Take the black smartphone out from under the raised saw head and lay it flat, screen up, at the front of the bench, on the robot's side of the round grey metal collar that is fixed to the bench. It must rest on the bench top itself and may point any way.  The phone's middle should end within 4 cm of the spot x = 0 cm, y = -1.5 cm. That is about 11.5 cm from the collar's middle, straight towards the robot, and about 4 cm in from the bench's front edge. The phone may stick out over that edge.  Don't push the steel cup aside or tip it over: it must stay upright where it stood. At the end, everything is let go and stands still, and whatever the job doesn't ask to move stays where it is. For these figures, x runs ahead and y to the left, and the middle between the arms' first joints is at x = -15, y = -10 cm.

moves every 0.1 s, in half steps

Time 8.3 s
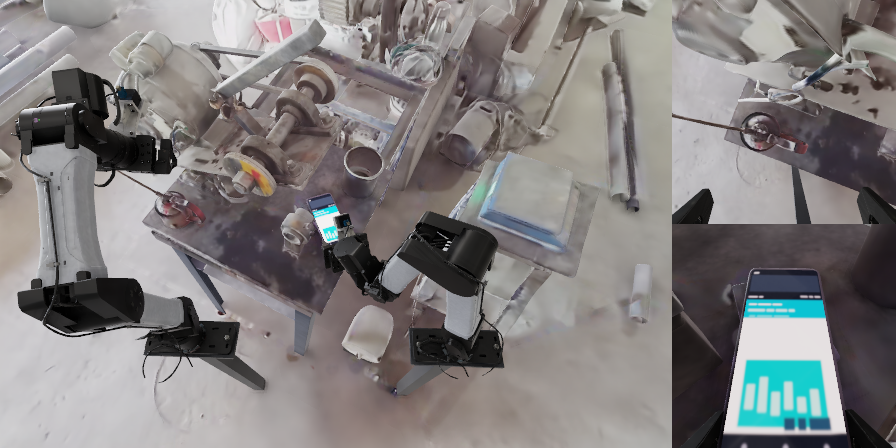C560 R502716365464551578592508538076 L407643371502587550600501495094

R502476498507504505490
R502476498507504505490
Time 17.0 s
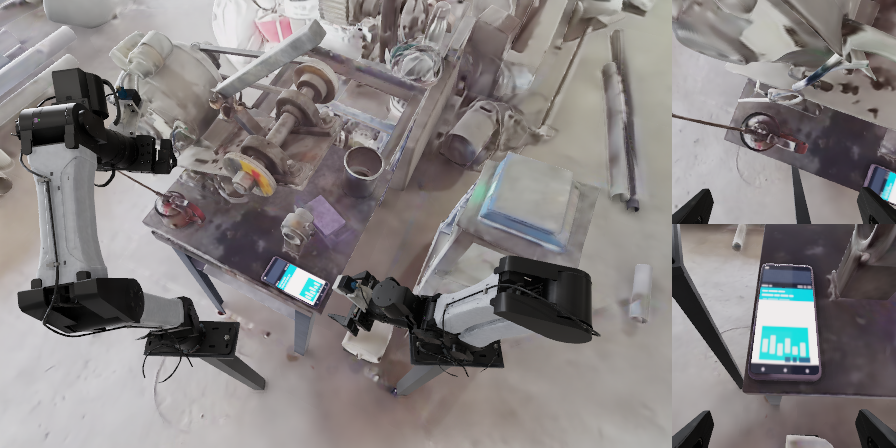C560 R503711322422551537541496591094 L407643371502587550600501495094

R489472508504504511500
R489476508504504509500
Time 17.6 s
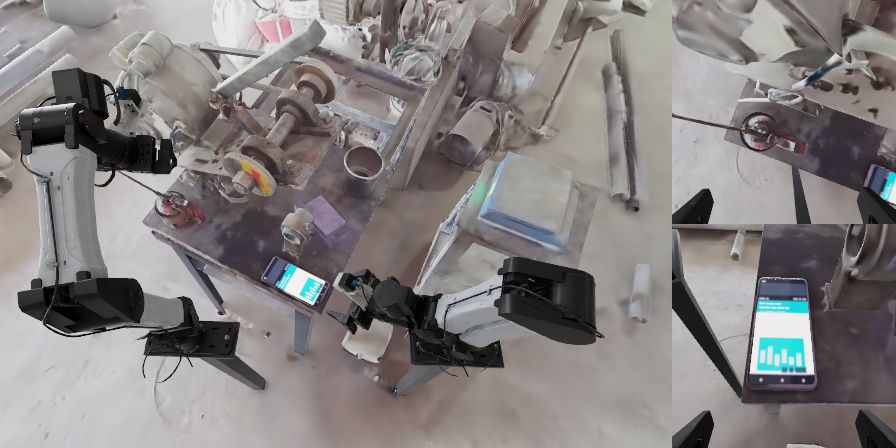C560 R503709323421547539543497590094 L407643371502587550600501495094

R496494501
hold
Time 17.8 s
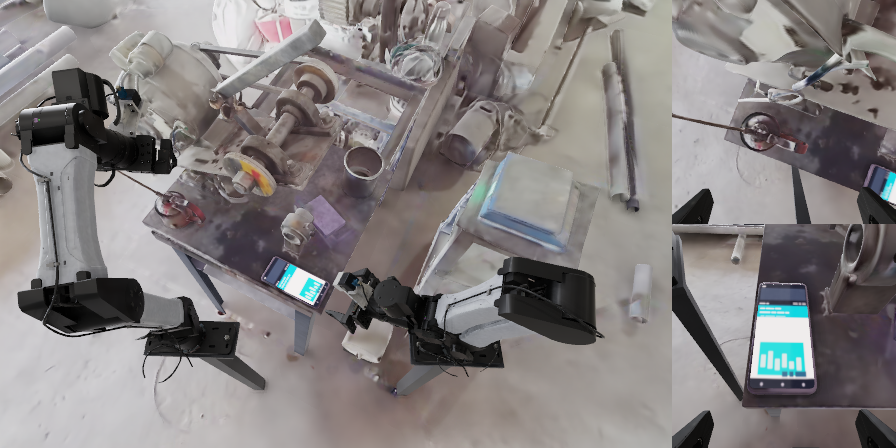C560 R502708323421546540543497590094 L407643371502587550600501495094

hold
hold
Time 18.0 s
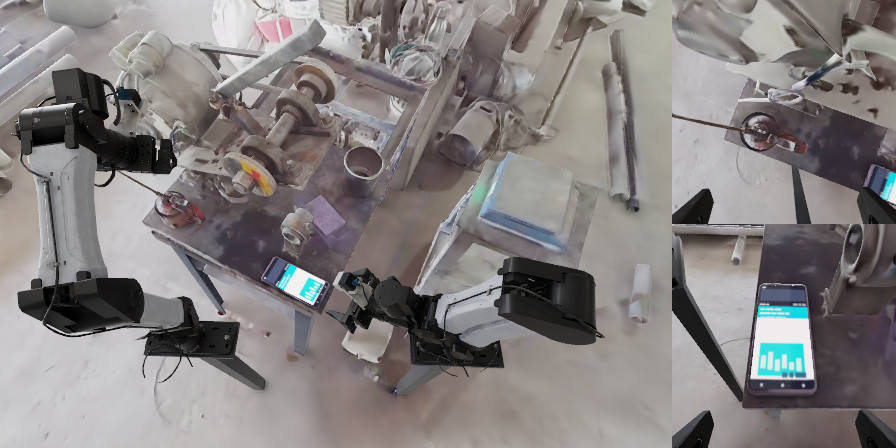C560 R502708323420546540543497590094 L407643371502587550600501495094

hold
hold
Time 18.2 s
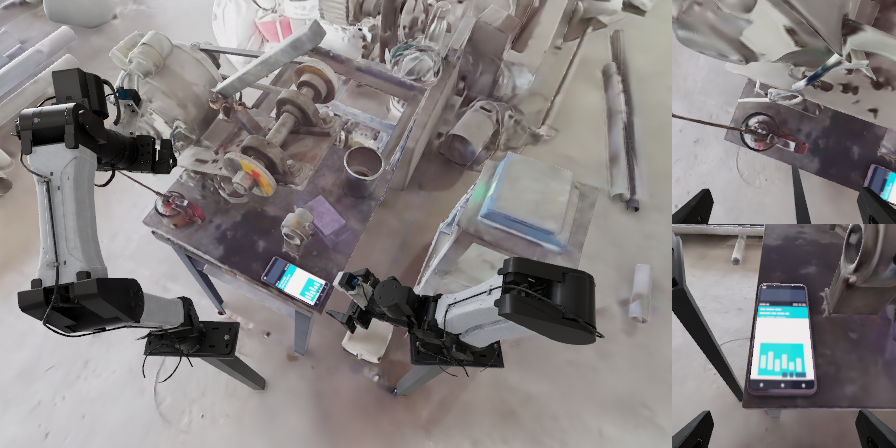C560 R502708323420546540543497590094 L407643371502587550600501495094

hold
hold
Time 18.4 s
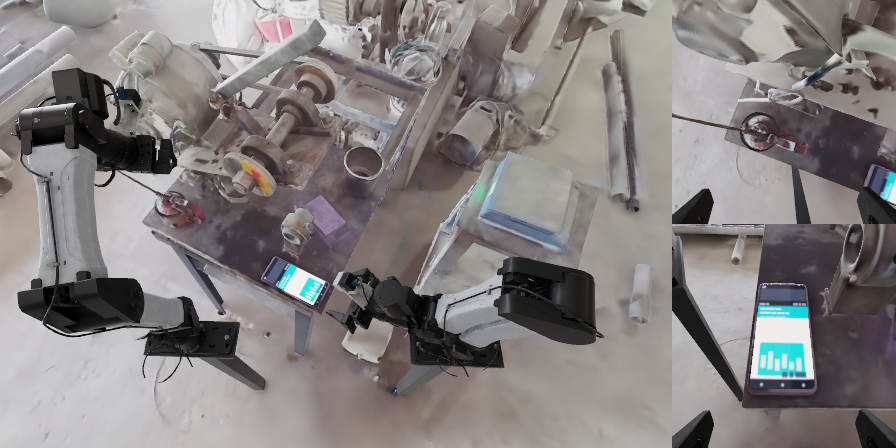C560 R502708323421546540543497590094 L407643371502587550600501495094

hold
hold
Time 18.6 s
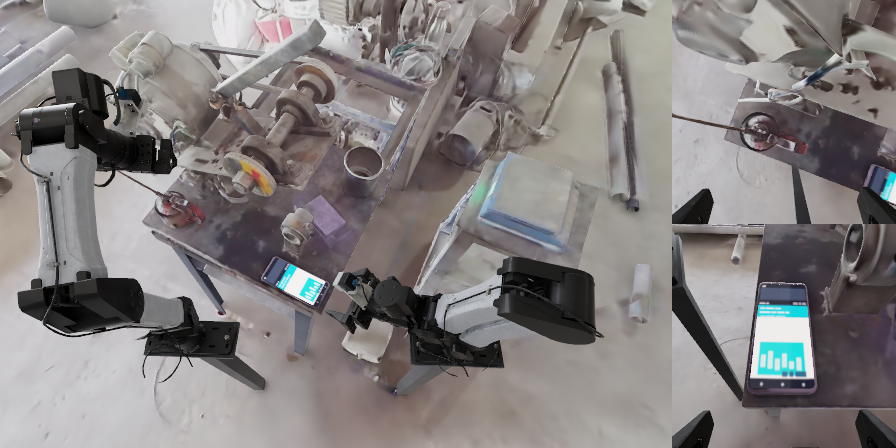C560 R502708323421546540543497590094 L407643371502587550600501495094

hold
hold
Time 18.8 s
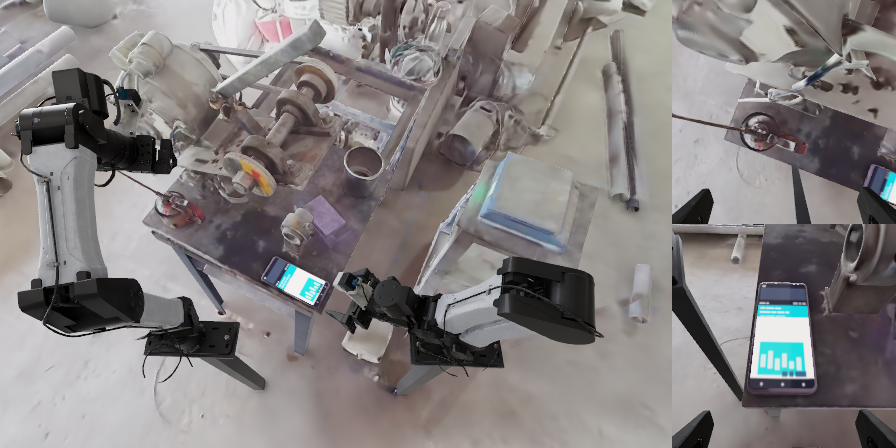C560 R502708323421546540543497590094 L407643371502587550600501495094

hold
hold
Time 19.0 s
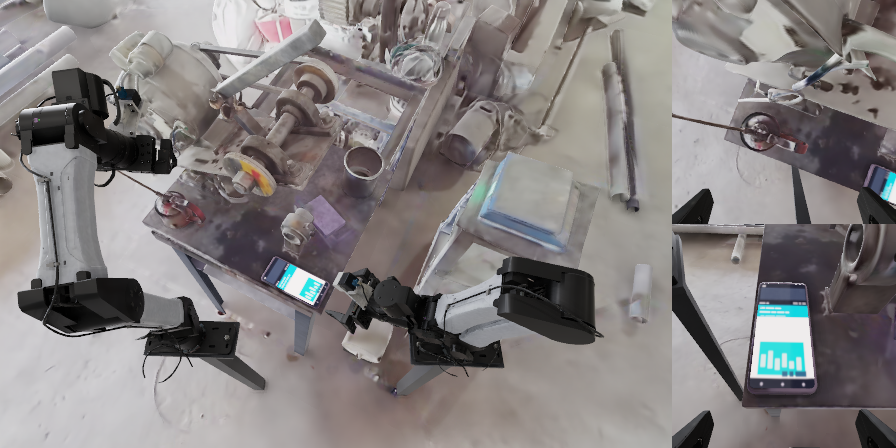C560 R502708323421546540543497590094 L407643371502587550600501495094

done
